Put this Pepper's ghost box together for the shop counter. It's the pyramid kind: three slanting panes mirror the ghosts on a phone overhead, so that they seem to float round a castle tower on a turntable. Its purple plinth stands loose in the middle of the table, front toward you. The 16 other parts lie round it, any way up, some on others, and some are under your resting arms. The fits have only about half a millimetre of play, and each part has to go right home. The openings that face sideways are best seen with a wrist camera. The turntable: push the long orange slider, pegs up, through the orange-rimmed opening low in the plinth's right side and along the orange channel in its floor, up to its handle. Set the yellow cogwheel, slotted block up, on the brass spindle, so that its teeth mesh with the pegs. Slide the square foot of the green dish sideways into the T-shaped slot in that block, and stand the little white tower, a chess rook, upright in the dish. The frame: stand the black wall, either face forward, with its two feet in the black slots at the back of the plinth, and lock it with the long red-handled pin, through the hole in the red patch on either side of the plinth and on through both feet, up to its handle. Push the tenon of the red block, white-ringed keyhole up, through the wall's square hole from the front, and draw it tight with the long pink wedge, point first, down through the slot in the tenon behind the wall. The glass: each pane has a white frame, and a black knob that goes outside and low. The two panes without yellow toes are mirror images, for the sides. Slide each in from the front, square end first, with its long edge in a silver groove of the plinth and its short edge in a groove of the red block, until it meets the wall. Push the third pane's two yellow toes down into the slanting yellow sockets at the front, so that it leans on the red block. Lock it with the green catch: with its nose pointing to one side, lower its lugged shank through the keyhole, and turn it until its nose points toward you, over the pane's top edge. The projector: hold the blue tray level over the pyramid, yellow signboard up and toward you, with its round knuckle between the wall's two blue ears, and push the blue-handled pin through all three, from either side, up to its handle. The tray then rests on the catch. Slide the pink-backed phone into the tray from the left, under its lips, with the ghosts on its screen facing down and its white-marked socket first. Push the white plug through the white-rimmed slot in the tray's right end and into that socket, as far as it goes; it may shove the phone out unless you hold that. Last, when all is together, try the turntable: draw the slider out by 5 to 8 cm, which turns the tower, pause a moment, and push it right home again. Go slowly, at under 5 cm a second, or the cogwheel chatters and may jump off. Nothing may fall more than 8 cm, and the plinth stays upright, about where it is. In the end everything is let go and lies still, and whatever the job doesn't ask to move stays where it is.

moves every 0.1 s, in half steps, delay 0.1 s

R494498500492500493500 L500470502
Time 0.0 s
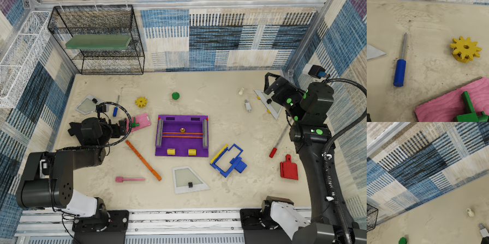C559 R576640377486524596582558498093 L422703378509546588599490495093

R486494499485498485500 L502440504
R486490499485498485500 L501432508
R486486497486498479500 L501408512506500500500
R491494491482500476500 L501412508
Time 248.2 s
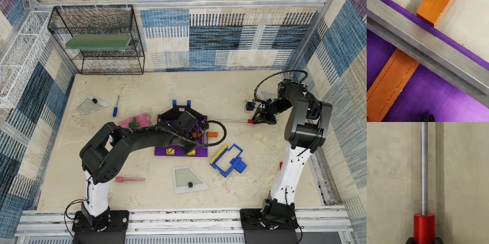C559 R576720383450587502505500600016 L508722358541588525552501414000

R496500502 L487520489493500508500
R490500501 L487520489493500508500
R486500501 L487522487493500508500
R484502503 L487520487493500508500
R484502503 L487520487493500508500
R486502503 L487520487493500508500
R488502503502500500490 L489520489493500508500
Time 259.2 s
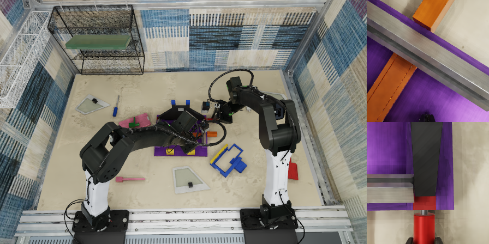C559 R529720386449586505503496600016 L509722358541587526551501414000

R492504497497500508490 L483520489493498509500
R492504497497500508490 L483522489493498509500
R492504497498500506490 L483522487493498509500
R492504497 L485522487493498509500
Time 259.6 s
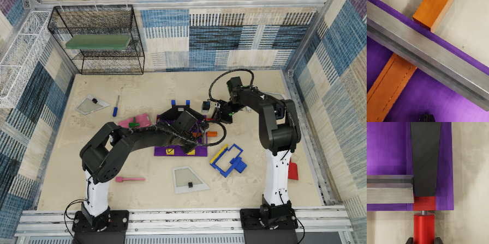C559 R529720386447585505503496600016 L509722358541587526551501414000

R492504497 L483522487493498509500
R494504498 L483522489493498509500
R496504498 L483522489493498509500
R498504498 L483522487493498509500
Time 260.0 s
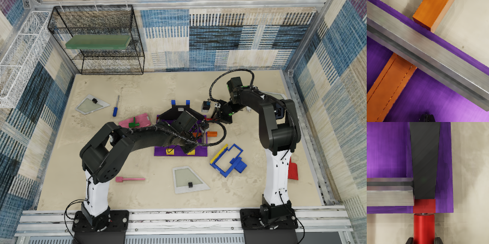C559 R529720386446584504503497600016 L509722358541587526551501414000

R498504498 L483522487493498509500
R498504498 L483522487493498509500
R500504498 L483522487493498509500
R500504498 L483522487493498509500
R500504498 L483522487493498509500
R500504498 L483522487493498509500
R498504498 L483522487493498509500
R500504498 L483522489493498509500
R500502500500500500490 L483522489493498509500
R502502502500502502490 L483522487493498509500
R500502502500500500490 L485522487493498509500
R496502502500498500490 L483522487493498509500
R496502502500498498490 L483522489493498509500
R496500502500500496490 L483520489493498509500
R496500502 L483522487493498509500
R494500502502504498490 L485522487493498509500
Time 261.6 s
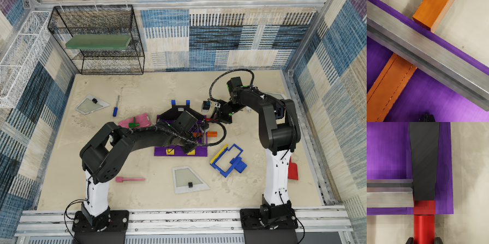C559 R528720386445583504503497600016 L509722358541587526551501414000

R496502504502504500490 L483522487493498509500
R498502504 L483522489493498509500
R498502504502502502490 L483522489493498509500
R498502504502500502490 L483520487493498509500
R496502502 L485522487493498509500
R494502502502500498490 L483522487493498509500
R494502502 L483520489493498509500
R494502502 L483522489493498509500
R494500502 L483522487493498509500
R494502502 L483522487493498509500
R494502502 L483522487493498509500
R494502502 L483522487493498509500
R494502502 L483522487493498509500
R494502502 L483520489493498509500
R494502502 L483522487493498509500
R496502502 L483522487493498509500
R496502502 L483522487493498509500
R496502502 L483522487493498509500
R496502502 L483520489493498509500
R496502502 L483522487493498509500
R496502502 L483522487493498509500
R496502502502500498518 L483522487493498509500
R496502502502500498518 L483522489493498509500
R496502502502500498515 L483522489493498509500
R526510500503500486500 L483522487493498509500
R530510500505498484500 L483522487493498509500
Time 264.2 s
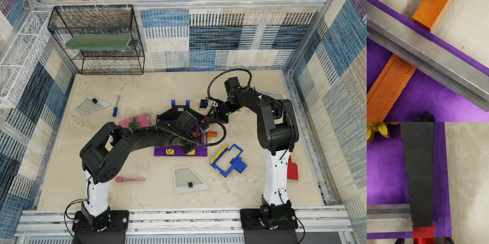C559 R524719386440580504505499600032 L509722358541587526551501414000

R528510500505496484500 L483522487493498509500
R544494499505496486500 L487494489493498509500
R562478501505498486500 L491468491493498509500
R578456498503500484500 L485430491493498508500
